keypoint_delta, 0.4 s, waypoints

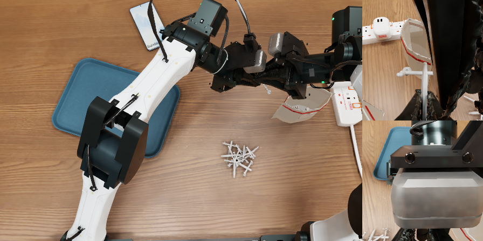R 170 669 330, -81 56 18, 24 2 97, 8. L 169 730 345, 83 52 -20, -22 -3 -98, 4. Camera 900, 0 95 32, 100 0 0

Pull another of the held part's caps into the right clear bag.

R602553490499494525499494509 L500500500501500504499500495
